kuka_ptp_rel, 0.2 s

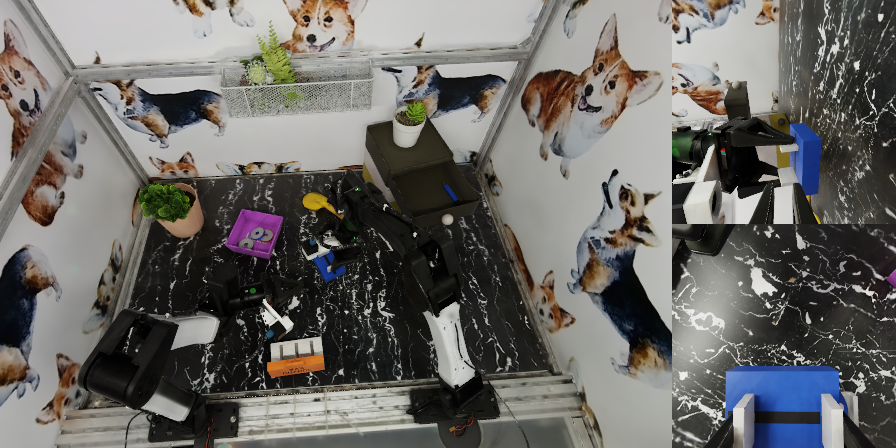R joints 26 127 112 -71 -28 -89, 360 -30 95, -18 44 -88, 90 44 4, 58. L joints -22 91 25 46 52 107, 274 54 118, 25 -95 -21, -4 21 -98, 13. Camera -110 -26 954, 56 -3 -83, -6 -100 -1

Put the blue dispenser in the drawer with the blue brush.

R: PTP_REL {A1 -0.36, A2 -10.03, A3 -11.11, A4 5.72, A5 2.53, A6 12.33}
R: GRIP(56.8)
L: GRIP(12.4)
